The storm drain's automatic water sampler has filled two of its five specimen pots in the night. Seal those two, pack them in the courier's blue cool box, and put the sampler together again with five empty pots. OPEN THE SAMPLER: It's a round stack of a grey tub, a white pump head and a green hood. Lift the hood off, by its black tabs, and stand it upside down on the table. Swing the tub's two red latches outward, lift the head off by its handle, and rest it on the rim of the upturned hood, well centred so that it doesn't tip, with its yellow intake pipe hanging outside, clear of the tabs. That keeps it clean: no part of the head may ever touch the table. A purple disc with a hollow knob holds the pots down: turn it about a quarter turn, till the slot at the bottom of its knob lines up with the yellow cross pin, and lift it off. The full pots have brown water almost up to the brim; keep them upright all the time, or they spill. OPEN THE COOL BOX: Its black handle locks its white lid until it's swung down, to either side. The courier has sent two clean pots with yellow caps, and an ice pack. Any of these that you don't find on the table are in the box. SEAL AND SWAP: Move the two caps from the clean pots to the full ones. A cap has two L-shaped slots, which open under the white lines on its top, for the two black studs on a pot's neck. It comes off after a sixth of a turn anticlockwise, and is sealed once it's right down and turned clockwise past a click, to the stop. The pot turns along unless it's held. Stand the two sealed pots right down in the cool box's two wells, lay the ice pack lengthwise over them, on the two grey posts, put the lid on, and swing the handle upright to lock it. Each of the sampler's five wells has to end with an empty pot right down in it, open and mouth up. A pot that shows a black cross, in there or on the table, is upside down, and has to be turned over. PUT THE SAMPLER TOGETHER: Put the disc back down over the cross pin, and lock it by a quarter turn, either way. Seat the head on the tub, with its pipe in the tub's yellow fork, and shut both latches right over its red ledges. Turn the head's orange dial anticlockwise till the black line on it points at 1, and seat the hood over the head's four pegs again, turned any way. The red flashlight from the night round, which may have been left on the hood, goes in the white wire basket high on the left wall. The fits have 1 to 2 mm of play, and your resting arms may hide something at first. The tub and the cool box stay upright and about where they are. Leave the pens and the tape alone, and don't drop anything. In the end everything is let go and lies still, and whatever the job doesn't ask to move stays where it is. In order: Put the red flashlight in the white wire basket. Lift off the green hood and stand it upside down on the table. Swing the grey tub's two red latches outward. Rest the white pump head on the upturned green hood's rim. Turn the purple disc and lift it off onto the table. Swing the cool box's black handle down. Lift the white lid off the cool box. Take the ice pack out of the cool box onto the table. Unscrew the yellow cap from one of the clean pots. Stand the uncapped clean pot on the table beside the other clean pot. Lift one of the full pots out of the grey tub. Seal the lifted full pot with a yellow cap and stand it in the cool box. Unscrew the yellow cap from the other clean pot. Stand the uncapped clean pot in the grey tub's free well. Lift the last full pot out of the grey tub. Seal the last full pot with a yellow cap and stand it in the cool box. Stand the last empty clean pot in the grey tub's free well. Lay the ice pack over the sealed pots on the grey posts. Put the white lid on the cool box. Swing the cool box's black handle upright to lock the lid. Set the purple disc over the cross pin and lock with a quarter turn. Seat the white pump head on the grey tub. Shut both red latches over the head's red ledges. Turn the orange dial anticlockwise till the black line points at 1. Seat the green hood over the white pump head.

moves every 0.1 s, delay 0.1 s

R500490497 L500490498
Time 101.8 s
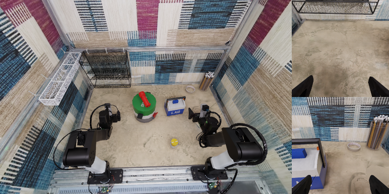C550 R587686379490509599599502510093 L435700381496546589600503503093

R500480495 L500481496
R500455488 L500455492
R500438483 L500433490
R492436476492499499500 L501419488
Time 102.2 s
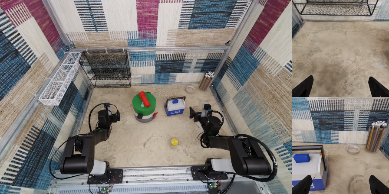C550 R587676376490505599599502510093 L435693379496546589600503503093

R485449471482499499500 L502421483
R478483471472499498500 L508440473490501500500
R479512473465500497500 L513454464484502500500
R482528474463502495500 L525468452479504500500
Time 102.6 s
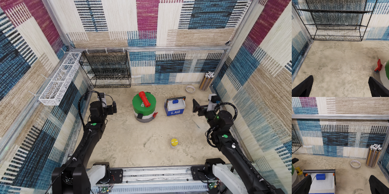C550 R580647368485503599599502515093 L437663376497539592600503503093

R485523473466503495500 L532475443476504500500
R475507462463503494500 L538483435473505500500
R466494452459503493500 L537487430471504501500
R468491452461503492500 L528493436473502502500
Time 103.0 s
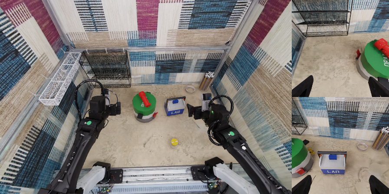C550 R568647360481535592598503520093 L451648362507553584600501491093

R483503455464506491500 L518497443476499503500
R500518462468509489500 L507504457480497503500
R505514466475509490500 L502505466483496504500
R506507474483507493500 L499503475488496503500
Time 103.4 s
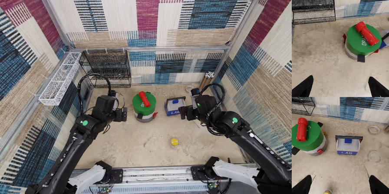C550 R555643349481563575597503522093 L461644347512569572599499484093

R507503480488506495500 L499499482492496502500
R509501486492506497500 L496498488495496502500
R507499491495505498500 L496497491497496502500
R506498494497504498500 L495497495499497501500
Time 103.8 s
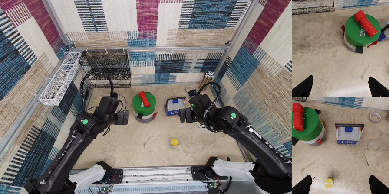C550 R555644344486573567598502519093 L463645342510575565599499485093

R505498496498503498500 L495496497
R505497498 L495496499
R505496498 L496496499
R505496499 L496496499
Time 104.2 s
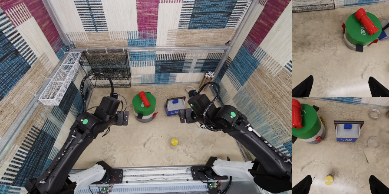C550 R555645343487575565598501518093 L463645341510576564599500486093

R504496499 L496496499
R503497500 L497496499
R502498500 L498496499
L498497500
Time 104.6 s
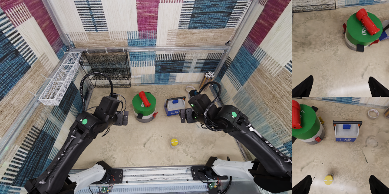C550 R556644343488575565599501516093 L462644341509576565599500487093

hold
hold
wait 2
L506503509500497500500
L512507518500494499500
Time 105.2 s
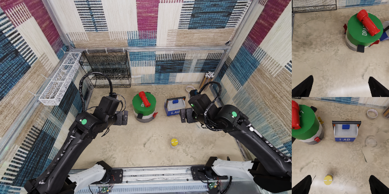C550 R556644343489575566599500516093 L462644341508575565599500488093

L526516541500488498492
L537523559502482497492
L545527573503477496490
L546526577505475495493
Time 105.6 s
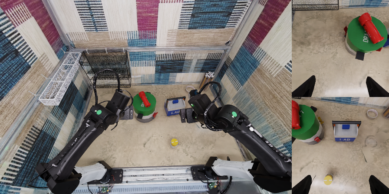C550 R556644343489575566599500516093 L469650352500578563600501498084

L544520577507473493491
L542516576509472493494
L535515563507476494494
L527517548505480496500
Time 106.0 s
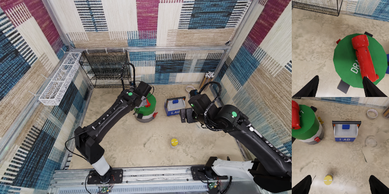C550 R556644343489575566599500516093 L485659376487576563597498523073

L516514531503485498500
L510511522502488499500
L506511514500491501500
L504513509499493502500
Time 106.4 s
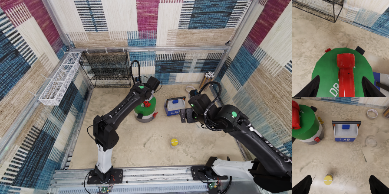C550 R556644343489575566599500516093 L492661389482574565593491536071

L502514505498495503500
L501513502497497503500
L500512501497498503500
L499511500497499503500
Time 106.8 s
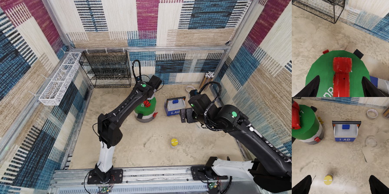C550 R556644343489575566599500516093 L493662391479574565591490541071

L499512499497499503500
L499512500497499504500
L499512500497499504500
L500510500498500503500
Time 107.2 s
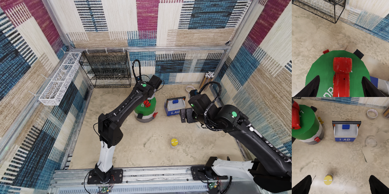C550 R556644343489575566599500516093 L493663391478574564590491542071

L500506499
L500502499
L499502499
L499502499
hold
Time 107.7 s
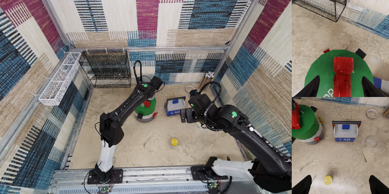C550 R556644343489575566599500516093 L493665391477574563591493542071

hold
L500497500
L500497500
L500497500
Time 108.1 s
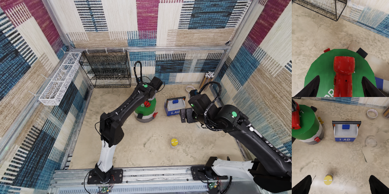C550 R556644343489575566599500516093 L493666391476575562591494542071

L500496500
L500496500
L500496499
L500496499
L500496499
L500496499
L500496499
L500496500
L499497500
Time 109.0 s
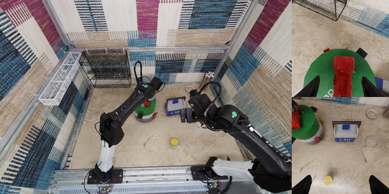C550 R556644343489575566599500516093 L493666391477575562591493542071

L499498500
hold
hold
hold
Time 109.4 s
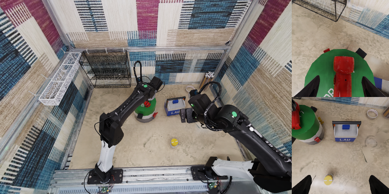C550 R556644343489575566599500516093 L493665391477574563591493542071

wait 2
L501506501498500501500
L503512501497501502500
L504520502496501503500
L506527503494502504500
L507530503494502505500
L507534504493502505500
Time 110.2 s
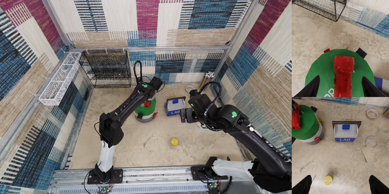C550 R556644343489575566599500516093 L493665391477574563591494541071

L507532503494502504500
L507528503495502504500
L506524502495501503487
L506523501496501503487
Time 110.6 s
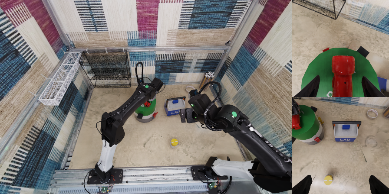C550 R556644343489575566599500516093 L494668391476575561592497540068

L505522501496501502493
L505521501496501502500
L504521501496501502500
L504519501496501502500
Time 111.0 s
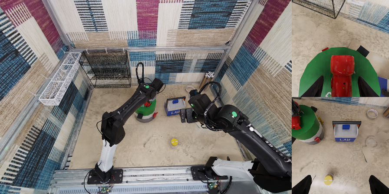C550 R556644343489575566599500516093 L494670392476575561592498540058

L503514500497500502478
L502507499498500501478
L501500499499500500473
L500496499500500499484
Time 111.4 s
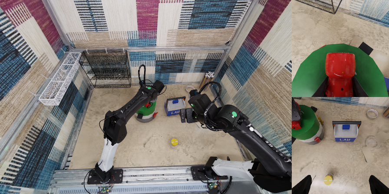C550 R556644343489575566599500516093 L495675392474577559592501539036

L500495499500500499486
L500494499500500499486
L498487498501500498486
L498479498503500497490
L497469497505500495490
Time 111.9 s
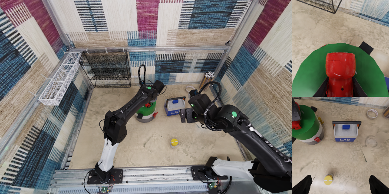C550 R556644343489575566599500516093 L495675392474577558592502539035

L496460496507500494490
L477444497510501495490
L457429498513502496490
L439421498515504498490
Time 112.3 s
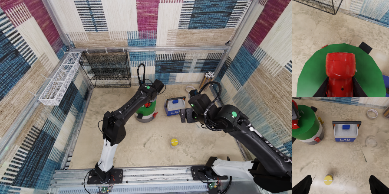C550 R556644343489575566599501516093 L493670390475576560593500538035

L426422502516504500490
L427428503517506502490
L433434504516508503490
L437436504516510504490
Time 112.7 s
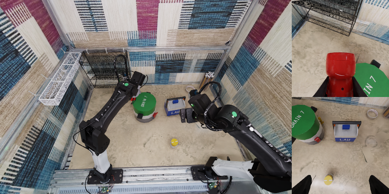C550 R556644343489575566599500516093 L469650389475569568593497537035

L438434504516510504490
L437433503517510504490
L438431502518511504490
L440430502518512504490
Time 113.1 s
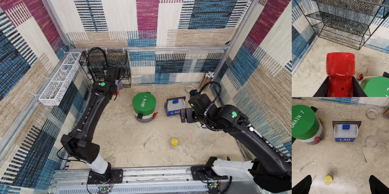C550 R556644343489575566599501516093 L446635390476561576594497533035

L442427501519513504490
L444421501520514505490
L446418500521514506490
L447421501521515506490
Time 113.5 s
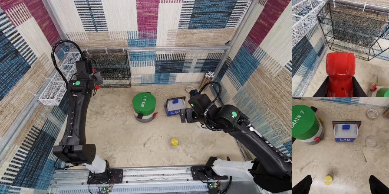C550 R556644343489575566599501516093 L421620390477551583596497529035

L448433504518515506490
L449453512514515506490
L450465517513515506490
L451481527512515506490
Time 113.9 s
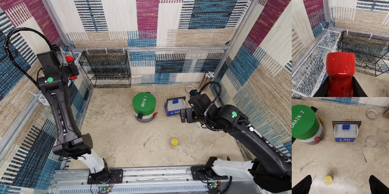C550 R556644343489575566599501516093 L398601392479536591597497524035

L450491533513515506490
L459499533511513506490
L468499529510512507490
L487496517507510507490
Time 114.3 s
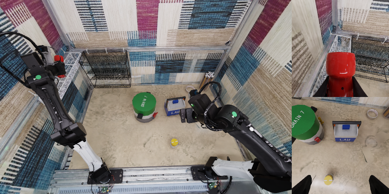C550 R556644343489575566599501516093 L378608402485534593599496517035

L500492507504508507490
L507496500501506506490
L507504500498505505490
L505512501496504503490
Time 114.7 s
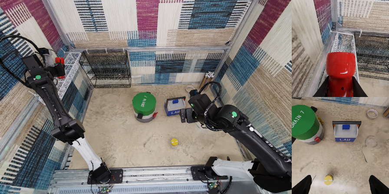C550 R556644343489575566599501516093 L375614406489537592599498512035

L504510500496503503490
L503505500497502503490
L502504501497502503490
L501502502498501502490
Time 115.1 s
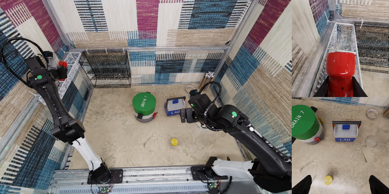C550 R556644343489575566599501516093 L376620405491543590599500511035

L500502501
L500502501
hold
hold
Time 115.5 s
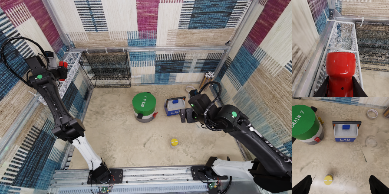C550 R556644343489575566599501516093 L376620405490545589599501510035

hold
hold
R492506500502502506500 L500500501500501500509
R484511501503504512500
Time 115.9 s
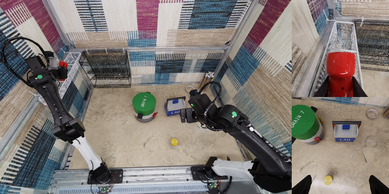C550 R556644343489574566599501516093 L376620405490544589599501510035

R465525503506510525489 L500500501500501500514
R450532506508515537489
R438535510511520548486 L498499502501500501505
R432530516513525555492 L495500501
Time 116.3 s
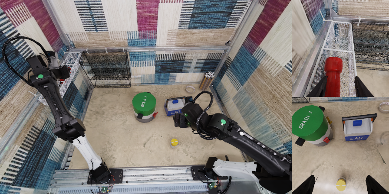C550 R545656341478570568597519512081 L378620406493545589600501508048

R430524520515527560488 L498492497502499502500
R429518522516529563491 L501484493503499503500
R440510521515526557491 L506474485505499504500
R453500519513523551495 L511463477506499505500
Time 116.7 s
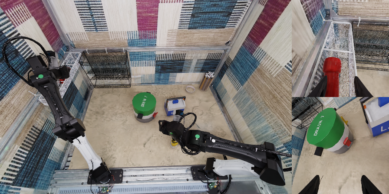C550 R523674343465551578581558498066 L378620406493544589600501508046

R464490517513521547494 L521457457505500505500
R469491515512519543500 L531452439505501505500
R472500511510517538493 L540450424503502505500
R475506509508516536495 L545445419505504505500
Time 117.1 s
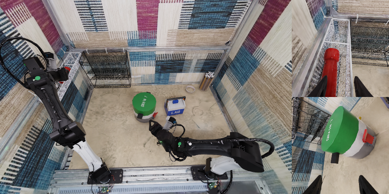C550 R508679346463529588553585494058 L381617395491547588600501509046

R476506508508515535494 L548451420504506505500
R476505507508515535500 L549467421500506502500
R473502509508515536493 L548482426496507500500
R473501509508515537495 L547492429494508498500
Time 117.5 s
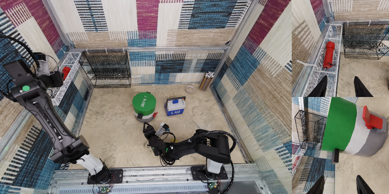C550 R498687348468515594529596495050 L392601371490542590599507508046

R483497513507512529500 L545508435491511498506
R493495516505509521500 L545518440490513499506
R502491517503506513500 L544537450487516500508
R503493516501504508500 L542553459485519500505
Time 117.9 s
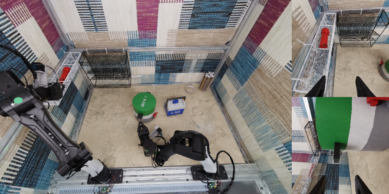C550 R489688351474501597503600500047 L400605352495552586600507502052

R505500514500503503500 L537566467483521500507
R503506510 L531571472484521502505
R502507506 L528572474485521503507
R502508505 L526570475485521505505
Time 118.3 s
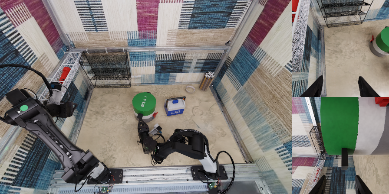C550 R490685354477498597497600501047 L407629343511569572599501484061

R503509504 L521556477488518507505
R503509504 L517545481491516507500
R503509504 L513531486494513507500
R503509504 L512523488496510506500
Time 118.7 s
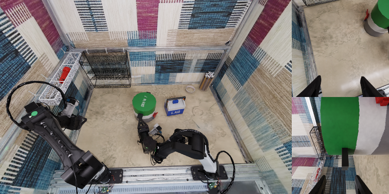C550 R490685354477498597497600501047 L412650337522579557595497468067

R502507504 L510514491498508505500
R501505502 L510509491499506504500
R500503500 L510504493500504503500
R500502499 L510502493500503502500
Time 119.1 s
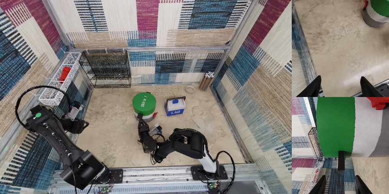C550 R490687355478499598497600500047 L412656335523582552592499462067

L510499494
L510497495
L511497495
L511497495
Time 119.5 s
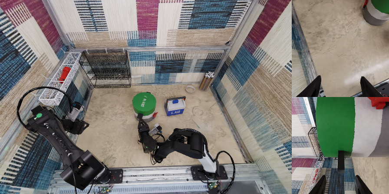C550 R490687355478499598498600500047 L412657335522583551592500460067

L511496494
L509496495
L506498496
L504500498
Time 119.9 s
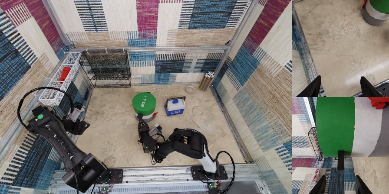C550 R490687355478499597498600500047 L414656334521582553591502460067

L502502499
hold
hold
hold
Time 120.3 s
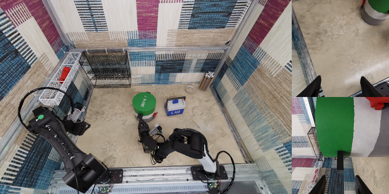C550 R491687355478499597498600500047 L415657333522583552591501459067

hold
R498499508
R496499516
R494498523
R492497526500500500500
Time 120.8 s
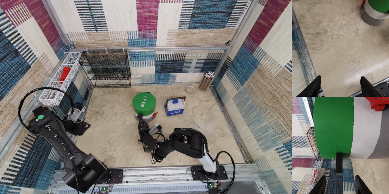C550 R491688357478500598499600500047 L415657333522583552591501459067

R491498521
R492499515
R493500510
R493499507
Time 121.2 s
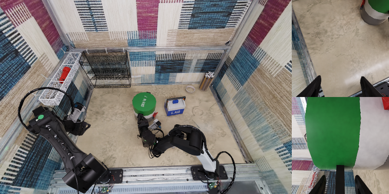C550 R490687364478500598500600500047 L415657333522583552591501459067

R494498505501500501489
R495497504501500501489
R497497503501500501494
R497496503
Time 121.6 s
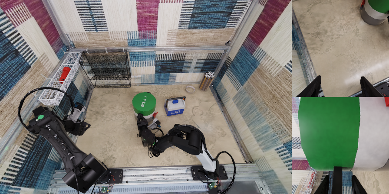C550 R489688365478501597500600499036 L415657333522583552591501459067

R497496503
R498496503
R498496502501501501477
R499497501501501500477
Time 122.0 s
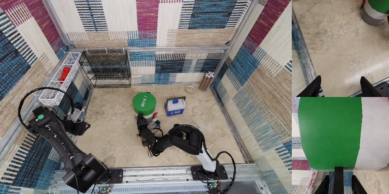C550 R488688365478500597500600500031 L415657333522583552591501459067

R499498501500500500474
R500498500500500500486
R501497500500500500488
R501496500500500500488
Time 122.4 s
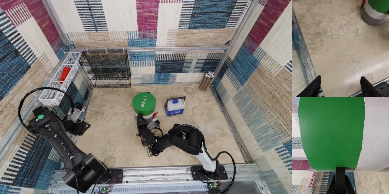C550 R488687365478500598500600500012 L415657334523583552591500459067

R501488500501500502488
R502481500502500504490
R502470500502500505490
R503459500503501507490
R503443499503500506490
R502428499504500506490
R498429497507499497490
R494439495510498487490
